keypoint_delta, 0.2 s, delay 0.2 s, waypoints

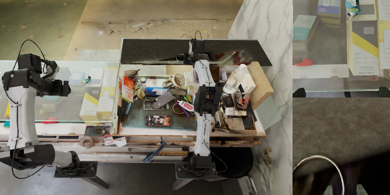R 286 750 826, 2 65 76, 100 0 -2, 31. L -396 616 456, 1 88 47, 100 -1 -1, 92. Camera 938, 1 83 56, 100 -1 0

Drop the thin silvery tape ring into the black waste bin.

R499522507507497502495497502 L500500500
